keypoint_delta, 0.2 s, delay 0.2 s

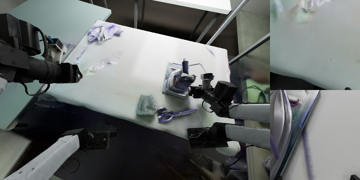R 396 548 261, -5 64 77, 100 2 5, 78. L -261 347 209, -2 91 41, 100 0 5, 70. Camera 562, 2 92 39, 100 -2 0

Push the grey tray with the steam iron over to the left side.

R477502492481497491489504503 L500500500495500500504500501
